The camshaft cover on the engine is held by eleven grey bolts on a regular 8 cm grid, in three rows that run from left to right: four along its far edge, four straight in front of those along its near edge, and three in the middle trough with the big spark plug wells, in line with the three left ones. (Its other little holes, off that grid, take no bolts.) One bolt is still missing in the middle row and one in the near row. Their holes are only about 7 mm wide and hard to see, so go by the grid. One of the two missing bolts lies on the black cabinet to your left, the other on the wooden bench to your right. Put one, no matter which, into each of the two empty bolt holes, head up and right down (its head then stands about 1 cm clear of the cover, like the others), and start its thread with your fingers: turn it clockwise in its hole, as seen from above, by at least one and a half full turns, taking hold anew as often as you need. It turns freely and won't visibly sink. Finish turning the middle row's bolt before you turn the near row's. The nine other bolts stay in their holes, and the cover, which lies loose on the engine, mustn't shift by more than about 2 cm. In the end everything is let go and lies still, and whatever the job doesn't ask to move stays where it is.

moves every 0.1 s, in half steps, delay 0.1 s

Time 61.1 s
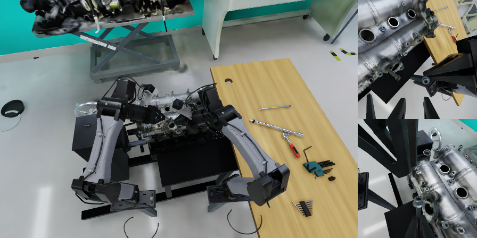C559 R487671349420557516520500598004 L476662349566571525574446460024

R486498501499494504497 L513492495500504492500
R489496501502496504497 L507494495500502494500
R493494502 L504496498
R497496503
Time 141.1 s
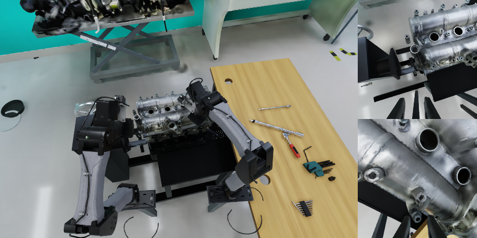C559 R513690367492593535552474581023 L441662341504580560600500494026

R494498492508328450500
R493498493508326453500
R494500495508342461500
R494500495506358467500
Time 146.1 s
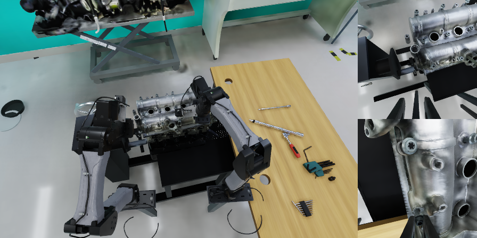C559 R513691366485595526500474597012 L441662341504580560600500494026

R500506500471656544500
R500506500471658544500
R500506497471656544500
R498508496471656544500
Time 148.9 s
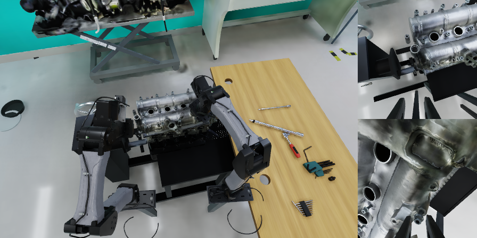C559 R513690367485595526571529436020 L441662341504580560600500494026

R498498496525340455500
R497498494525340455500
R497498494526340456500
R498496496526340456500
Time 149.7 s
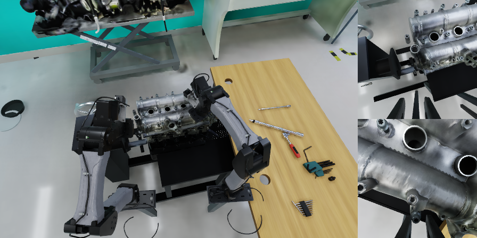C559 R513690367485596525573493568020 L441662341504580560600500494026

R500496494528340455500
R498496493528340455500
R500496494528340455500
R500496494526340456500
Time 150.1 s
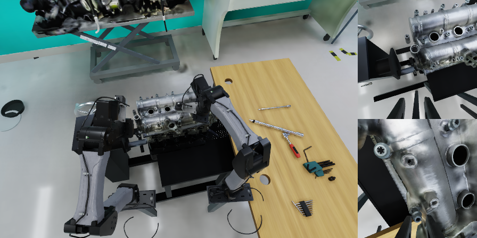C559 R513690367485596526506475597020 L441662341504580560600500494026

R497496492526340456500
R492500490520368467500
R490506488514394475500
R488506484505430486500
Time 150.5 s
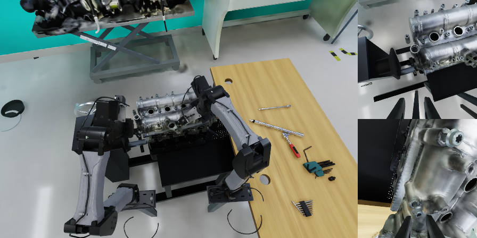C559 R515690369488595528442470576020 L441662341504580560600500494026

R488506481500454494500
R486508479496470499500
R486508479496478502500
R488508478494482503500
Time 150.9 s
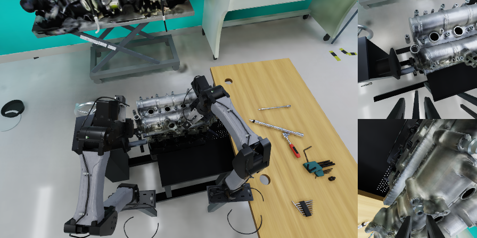C559 R515690369488595529428472563020 L441662341504580560600500494026

R488508478494484503500
R486508477493484505500
R486508477493486505500
R488508478492488503500
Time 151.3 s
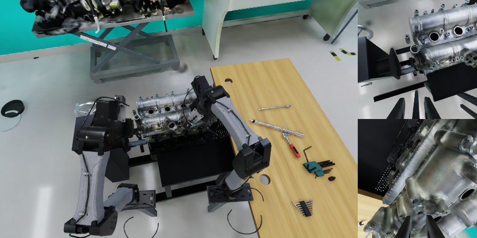C559 R515690369488595530426472561020 L441662341504580560600500494026

R488508478492488503500
R492500485492490503500
R495492493493490505500
R492488490493490505500
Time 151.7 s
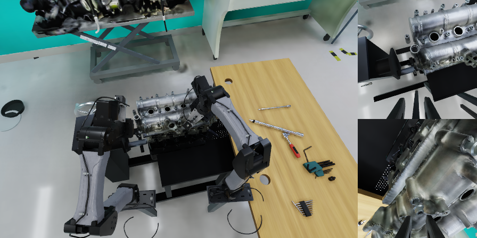C559 R515690369488595530426472561020 L441662341504580560600500494026

R491486489493492505500
R491488483494492503500
R495490479494494500500
R496494480494494500500
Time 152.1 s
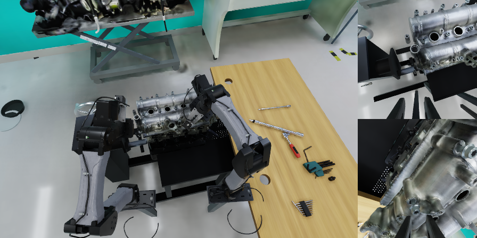C559 R514689369485595529425470559020 L441662341504580560600500494026

R495496479494494500500
R495500479494494500500
R496504480494494500500
R495506479494494500500
R495510479494494500500
R495512479494494500500
R495514479494494500500
R495514479493494499500
R495514479493494499500
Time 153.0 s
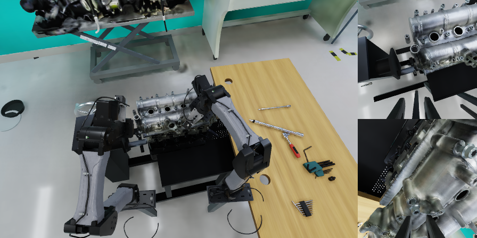C559 R514689369485594529425470559020 L441662341504580560600500494026

R495514479493494499500
R495514479493494499500
R495514479493494499500
R495514479493494499500
R496514478491494498500
R496514478491494498500
R498502487491494498500
R498490496491494498500
R498484493491494498500
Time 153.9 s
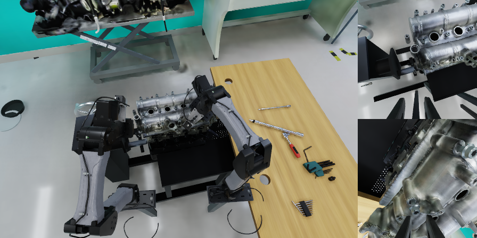C559 R514689370485594529425469559020 L441662341504580560600500494026

R498480490493496499500
R502484483492524506500
R503486479488550513500
R502488480480590525506
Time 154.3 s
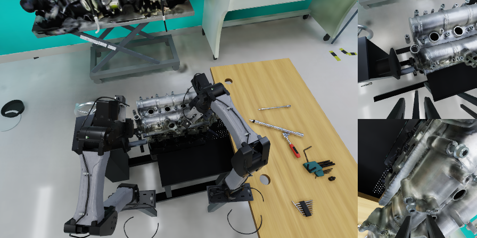C559 R513688370484595527428470563020 L441662341504580560600500494026

R503490479476620532506
R505492480473638538500
R505492483472646540500
R506496484477622534500
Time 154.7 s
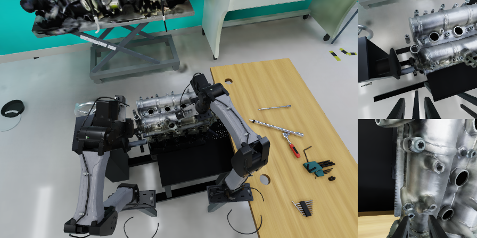C559 R512688369484595526475470592025 L441662341504580560600500494026

R506498484481596526500
R506502484488560516500
R506506484492536509500
R505502486496520504500
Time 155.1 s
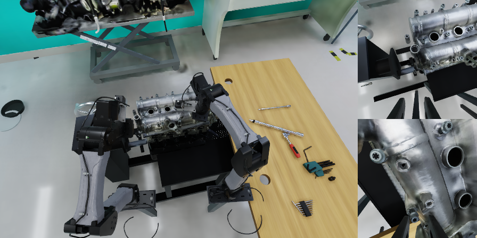C559 R512690368485596524520479596025 L441662341504580560600500494026

R504498490500510503500
R502498491503506503500
R502500491
R502500491
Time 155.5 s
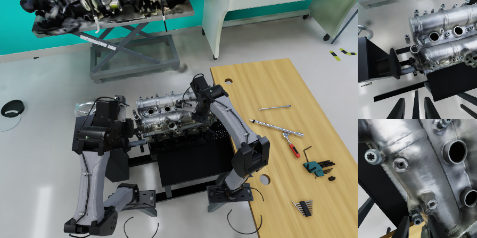C559 R513691367485596524526480595025 L441662341504580560600500494026

R502500491
R502500491
R502500491
R504500493
R504500493
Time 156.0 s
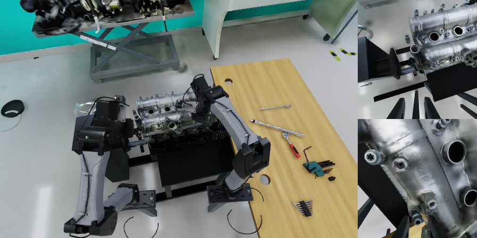C559 R513691367484595525527479594025 L441662341504580560600500494026

R504500493
R504500493
R504500493
R503498494
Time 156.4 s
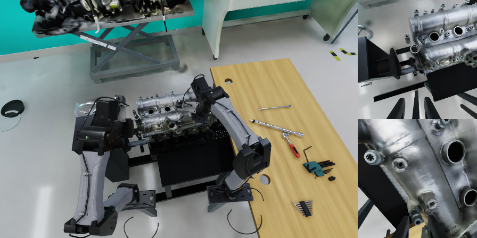C559 R513691367484595526527479594025 L441662341504580560600500494026

R503498494
R501498496
R501498496
R501498496
R501498496
R501498496
R501498496
R501498496
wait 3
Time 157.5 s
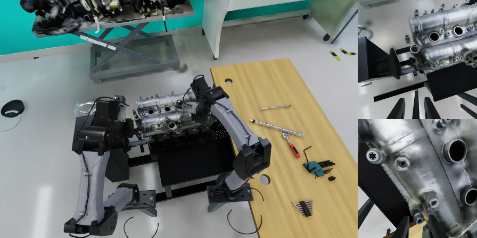C559 R513691366485595526527479594025 L441662341504580560600500494026

hold
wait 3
R499498504501500501495
R496498504501500501495
R496498504500500500494
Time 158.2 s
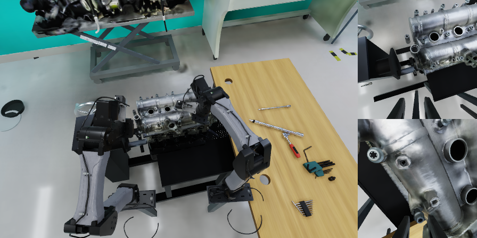C559 R513691366485595526527479594023 L441662341504580560600500494026

R496500507
R495498509
R495498512
R494498513
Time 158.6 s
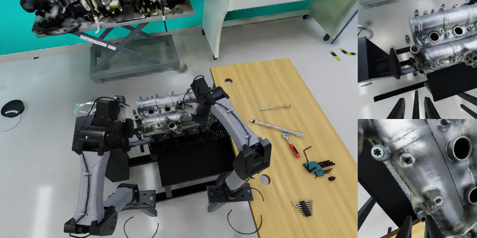C559 R513691365485596524527480594019 L441662341504580560600500494026

R494496513
R494496513504500501489
R495498512504500501489
R496500510
R496500507
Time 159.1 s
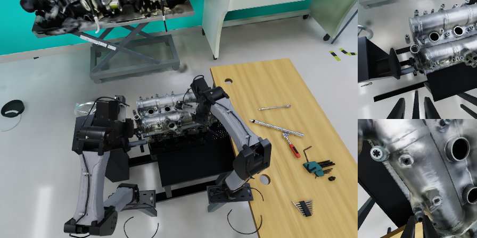C559 R513691366485596525527480594011 L441662341504580560600500494026

R497500506
R497500506
R497502506497516506500
R497504506496530510500
R497504506490572520500
R497504506483606531500
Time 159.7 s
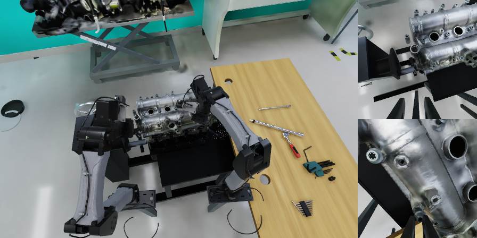C559 R513691366485596525535482592011 L441662341504580560600500494026

R497504506479632538500
R497504506476646541500
R499504507475652542500
R499504507475656542500
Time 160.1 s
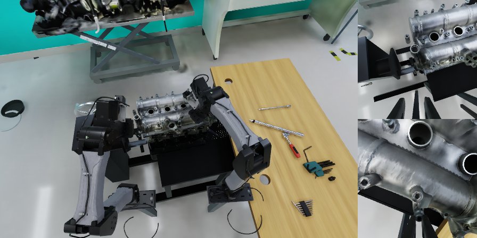C559 R513691366485596524583499556009 L441662341504580560600500494026

R498504509474658544500
R496504507474658544500
R496504507474658544500
R499506507474660544500
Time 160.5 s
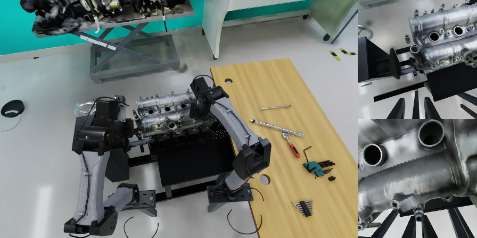C559 R512691366485596524597519485009 L441662341504580560600500494026

R499506507474660544500
R502506507474662544500
R502506507474662544500
R503508506472662542500
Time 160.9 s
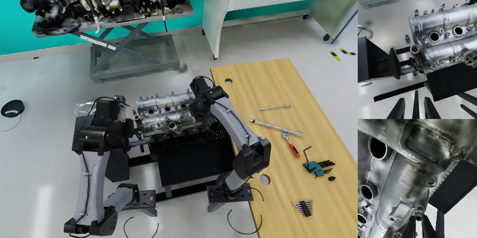C559 R512690366484596525554529421009 L441662341504580560600500494026

R503508506480618531500
R504508504488574519500
R506508503492540509500
R506510503496522504500
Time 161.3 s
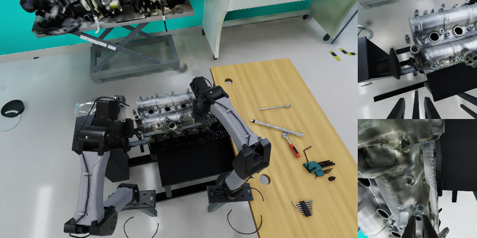C559 R512690367484595526502526404009 L441662341504580560600500494026

R506510503496512502500
R506510503497508500500
R504510501
R503510500
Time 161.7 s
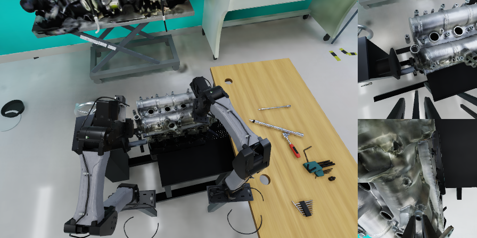C559 R512690367484595526494525403009 L441662341504580560600500494026

R503510500
R503510500
R501510499
R501506499499498499510
